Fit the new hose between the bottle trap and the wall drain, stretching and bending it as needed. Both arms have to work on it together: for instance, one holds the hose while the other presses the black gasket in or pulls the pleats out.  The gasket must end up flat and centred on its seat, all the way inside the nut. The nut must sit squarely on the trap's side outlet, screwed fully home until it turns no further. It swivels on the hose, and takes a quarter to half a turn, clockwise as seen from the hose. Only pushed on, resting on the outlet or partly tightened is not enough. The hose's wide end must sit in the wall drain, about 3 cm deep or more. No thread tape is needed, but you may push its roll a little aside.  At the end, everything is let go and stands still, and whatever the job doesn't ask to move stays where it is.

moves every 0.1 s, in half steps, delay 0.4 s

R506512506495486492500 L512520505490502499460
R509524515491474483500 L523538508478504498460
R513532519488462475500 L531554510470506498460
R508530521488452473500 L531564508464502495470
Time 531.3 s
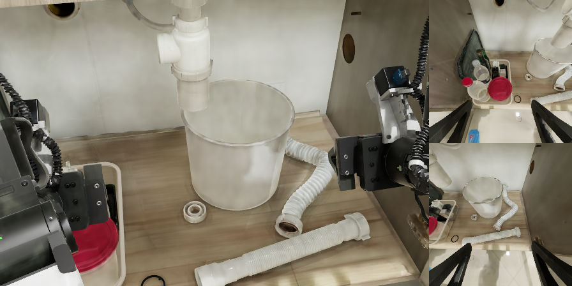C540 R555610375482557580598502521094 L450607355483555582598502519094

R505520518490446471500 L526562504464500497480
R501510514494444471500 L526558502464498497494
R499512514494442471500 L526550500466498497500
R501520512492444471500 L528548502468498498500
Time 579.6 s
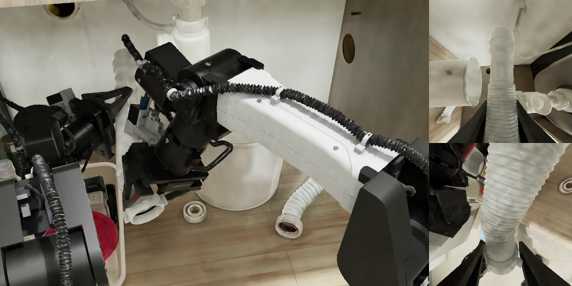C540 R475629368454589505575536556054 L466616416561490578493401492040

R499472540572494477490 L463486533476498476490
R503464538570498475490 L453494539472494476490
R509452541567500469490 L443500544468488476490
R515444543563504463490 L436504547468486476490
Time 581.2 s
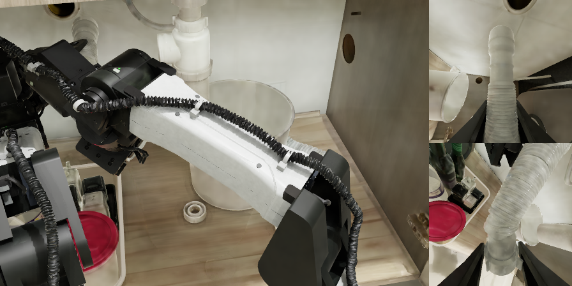C540 R468615391497570572552440561053 L446601432553492585478402504040

R521400536549486468490 L461514515
R528390530548486474490 L471502512
R532382526548488478490 L477492508508502503490
R534380525548488482490 L479490508510504505490
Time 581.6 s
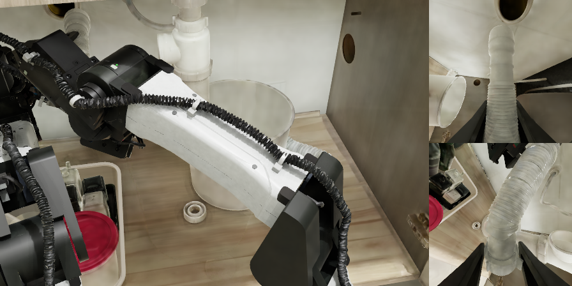C540 R467610396500558581526422556053 L442601435552490585476403503040

R533388519541494487490 L479500506508502505490
R531394516539496491490 L481506507506502504490
R533396515539498493490 L481508507506502504490
R533394515540496495490 L481504507508504505490
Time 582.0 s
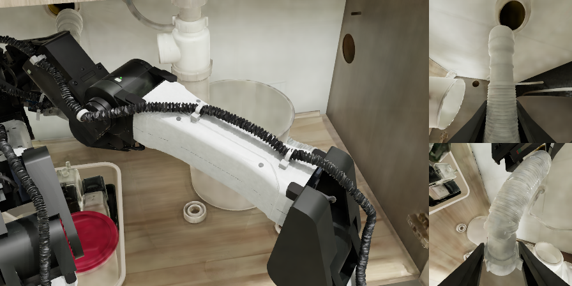C540 R466606400496549587510413549053 L439599436552489585475403503040

R533390513540496497490 L481502507510504505490
R531388510538496497490 L481502507510504505490
R530392506534498501490 L483506507508502507490
R530398502530502506490 L484510505506502506490
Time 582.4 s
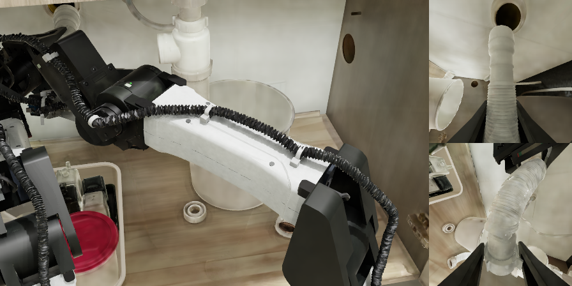C540 R466604402492543590499410543053 L438598437552488585474403502040

R532404498525504510490 L484514505506500506490
R532406496525506512490 L486516505504502506490
R532408496523506512490 L486516505504502506490
R532408496523506514490 L486516505504502506490
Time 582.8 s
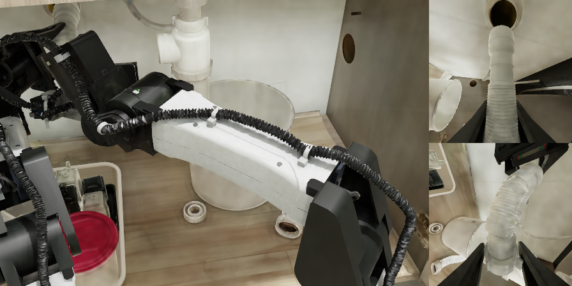C540 R466602403490538592491407537053 L438597437553486584474403500040

R532412496521508514490 L486518505
R530422498519508515490 L484518505
R524436500517510517490 L482518505
R522448504513512519490 L479518506496492496490
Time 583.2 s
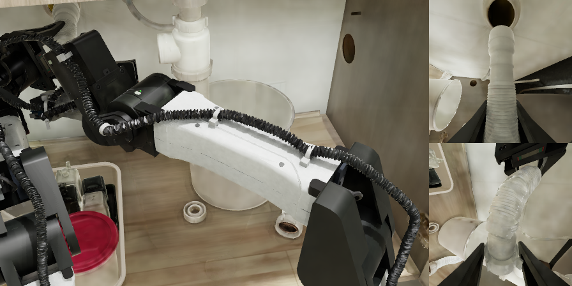C540 R466600403489536593489407535053 L438596437555485582476403499040

R518458503511512519490 L477520508494492494490
R518462505511512519490 L477522508493492491490
R518462505509512519490 L477520508493492491490
R518466503509512517490 L479518508493492491490
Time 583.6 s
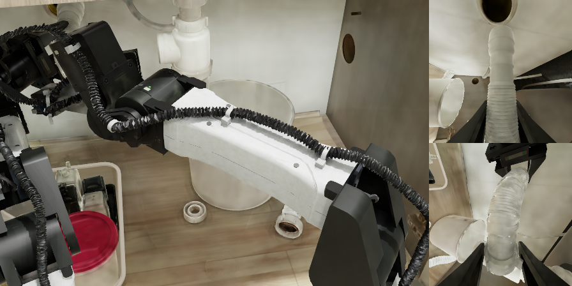C540 R467596402487532594487406531053 L439596437558485580480402496040

R516474503505510514490 L479516506493492491490
R516478503505510510490 L481516507493492491490
R516482503504508506490 L481516507492492493490
R516484503504508504490 L481516507492492493490
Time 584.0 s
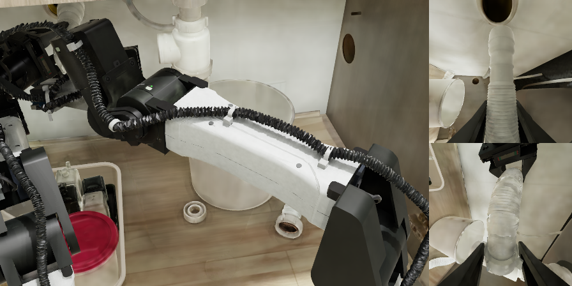C540 R467594403487530594490405529053 L439596437558485580480402496040

R514488503502506502490 L481516507492492493490
R512490503502506500490 L481516507492492493490
R510492503 L481516507492492493490
R508494503 L481516507492492493490
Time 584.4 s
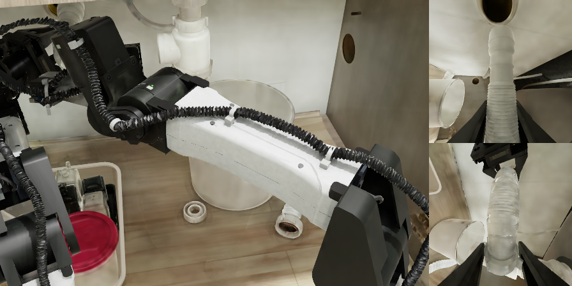C540 R467592403487529595495404528053 L439596437558485580480402496040

R508494503 L481516507492494493490
R506494502 L481516507492494493490
R506494502 L484516505492494493490
R506494502 L484514505492494493490
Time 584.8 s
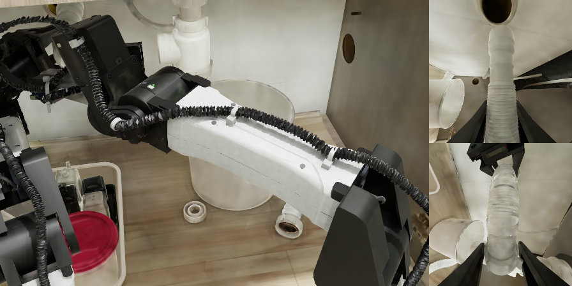C540 R468592403488528595496404528053 L439596437558485580480402496040

R504496502 L484514505492494493490
R504498502 L484514505492494493490
L484514505492494493490
R502504502 L484512505492494493490
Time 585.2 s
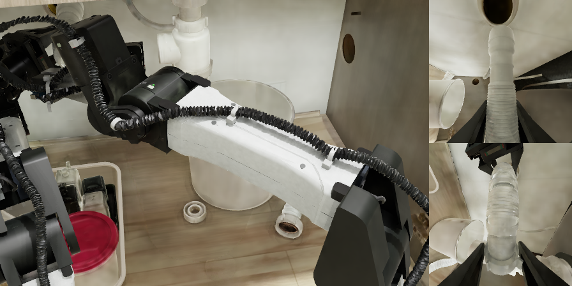C540 R468591403489528595496404527053 L439597437558485580480402496040

R502504502 L484512505492494493490
R502504502 L484514505492494493490
R500504502 L484512505492494493490
R500506502 L484512505492494493490
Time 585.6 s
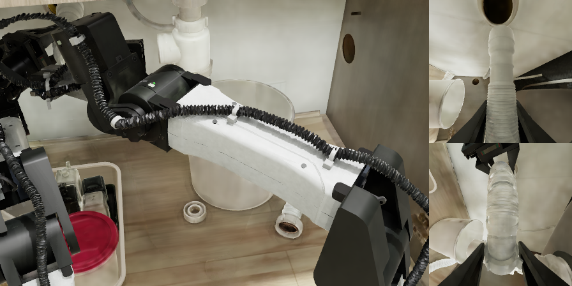C540 R469590403489527596497404527053 L439597437558485580480402496040

R500506502 L484514505492494493490
R500506502 L484512505492494493490
R500506502 L484514505492494493490
R497508508 L477516510492492493490
R495508516 L471518516490488493490
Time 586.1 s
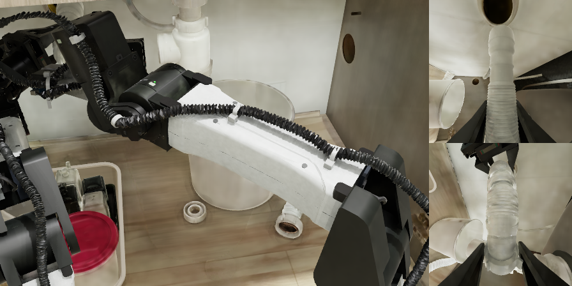C540 R469590403490527596497404527053 L439597437558485580480402496040

R492508521 L466520524490486493490
R488510527 L462518525490484493490
R482518525 L466514522490486493490
R474532524496496496490 L466516520490486493490
R468542526494494494490 L466518520490486493490
R464546527494494494490 L464518521490486493490
R462548531494492494490 L467518518490486493490
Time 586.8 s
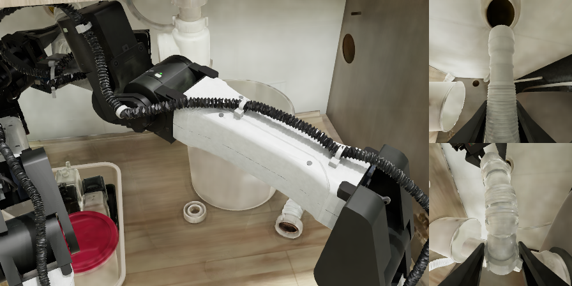C540 R472586405491525596500403525053 L437598439555485582479402496040

R460548531495492492490 L471516514490488493490
R460546531494492494490 L473514510490488493490
R462546527494492494490 L473512508492490493490
R462550521494492494490 L475510506494490496490
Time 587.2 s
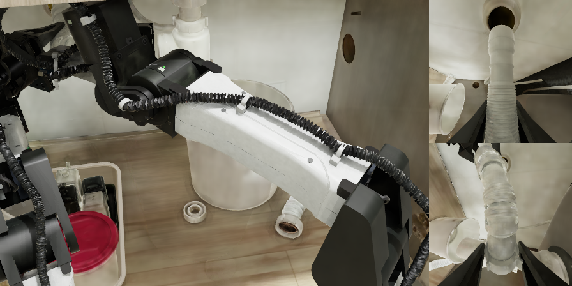C540 R472585406492525597500403525052 L436599441554486583479402497040

R462550519494492494490 L477508506494492496490
R462550519494492494490 L479508506494492496490
R462550519494492494490 L479508506494492496490
R462550519494492494490 L480508504494492496490
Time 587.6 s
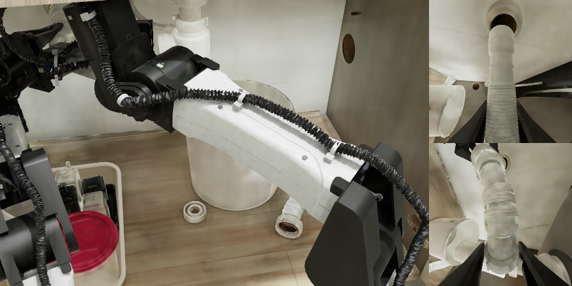C540 R472585408492525597500403525052 L435599442553486584478402498040

R463548517494492494490 L480506504494492496490
R467540510494492494490 L484498501496494496490
R474532504494492494490 L494488498
R482528499495492492490 L504480496
R486526497493494491490 L508478497
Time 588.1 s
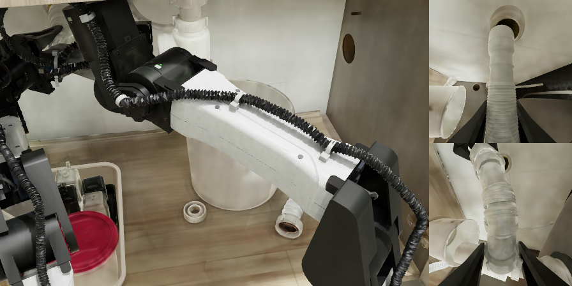C540 R470587410492525597500403525052 L433602443551488585477403500040

R488526495493494491490 L510478497
R488526495493494491490 L510480497
R490526495493496491490 L510480497
R490526495493496491490 L510480497
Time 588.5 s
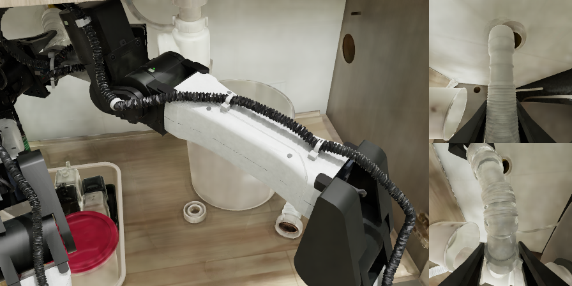C540 R469588411491524597501403524052 L431603443548489587477403501040

R490524495495496492490 L510480497
R490524495493496491490 L510480497
R490524495495496492490 L510480497
R492524495495496492490 L510480497
R492524495494496494490 L510482497
R492524495494496494490 L510482497
R492524495494496494490 L510484497
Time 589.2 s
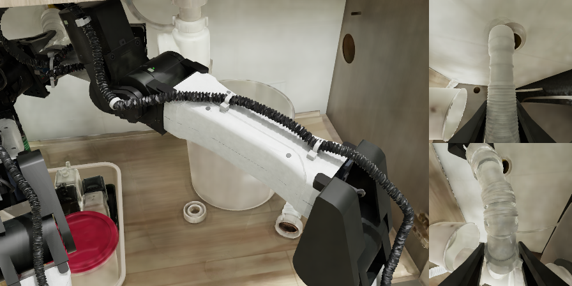C540 R468588411491524597501403524052 L431604443548489587476403501040

R492524495494496494490 L510484495
R494522496494498494490 L510484495504504504490
R496522498494498494490 L510486495504504504490
R498520498494498494490 L512486495504504504490
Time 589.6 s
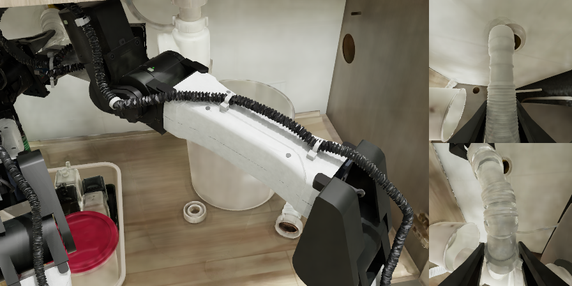C540 R468588411491524597500403524052 L430603443547489587475403501040

R500520500494498494490 L510488495504504504490
R498518498496498494490 L512488495504504504490
R498516498496498494490 L510488495506504504490
R498512498496498494490 L511486493506504504490
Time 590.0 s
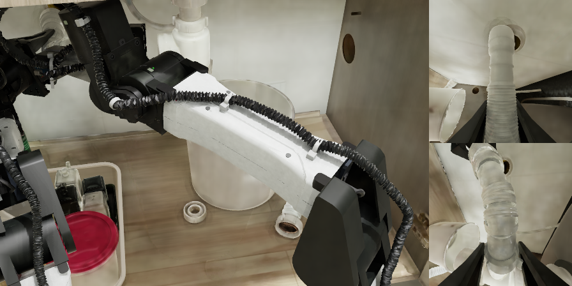C540 R468588411490524596500403525052 L430603443547489588474403501040

R500508500 L511486493506504506490
R500506500 L511486493506504506490
R498504500 L509486493506504506490
R498504500 L507486492506504504490
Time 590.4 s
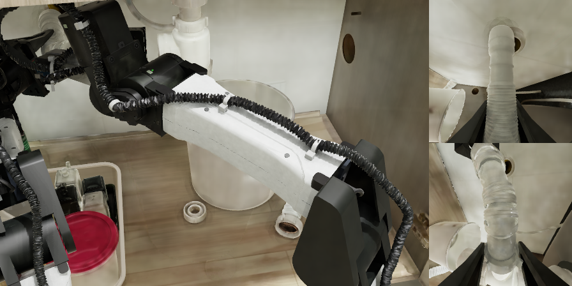C540 R468589411491525596500403526052 L430603443546489588474404502040

R498504500 L507486492506504504490
R498504500 L509486493506504504490
R498504500 L506488494506504504490
L508488495506504504490
L506488494504504504490
L506490494
L508492495
L508492497
L506492496
R502502494 L512488497
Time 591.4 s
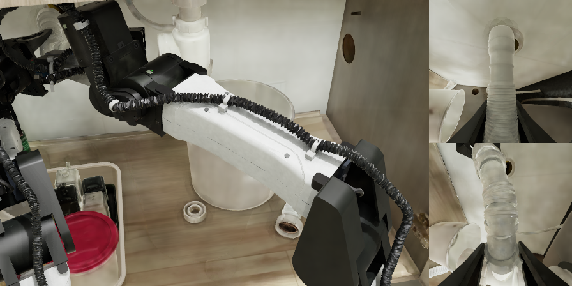C540 R468590411490526596499403526052 L429603443546489588475403501040

R505502486 L518482497
R509502481 L524478498
R514502475 L528474498
R514498473 L530470498
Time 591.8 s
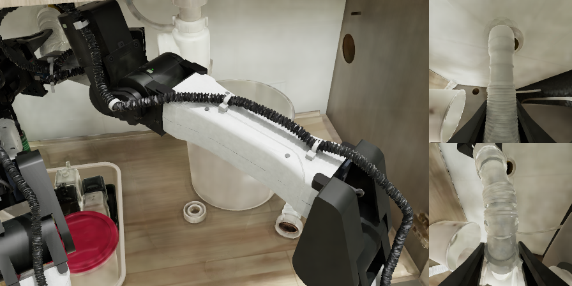C540 R468590411490526596498403526052 L429603443546489588475403500041

R514490473 L532466500
R512486475504502506490 L532468500
R512484475504502506490 L532474504
R510486475504502506490 L532478506
